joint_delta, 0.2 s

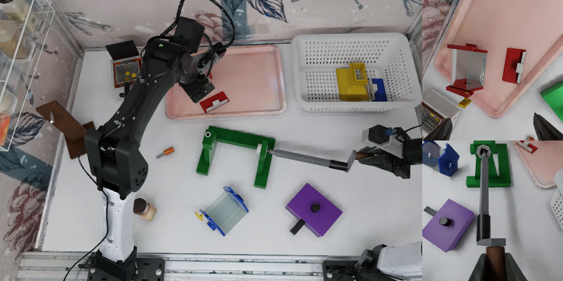R joints -25 91 67 -77 -45 -107, 264 -299 165, 17 70 -69, 97 -23 1, 21. L joints -21 130 128 -65 -5 34, 499 126 162, 38 -6 -92, -75 -60 -27, 90. Camera -11 7 905, 40 8 -91, 2 -100 -8

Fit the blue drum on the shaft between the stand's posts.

R501501500500507500489 L486449486397555445501
